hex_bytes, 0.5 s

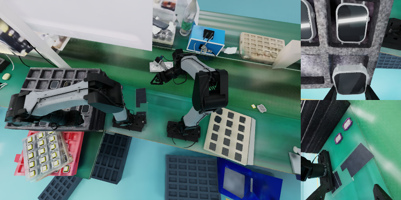R 27 636 358, -79 60 -10, 43 67 61, 68. L -350 578 103, 8 100 0, 100 -8 5, 41. Camera 765, 0 94 35, 100 0 0

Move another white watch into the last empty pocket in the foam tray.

80080080080080080048B8688127D67F68027F69EF
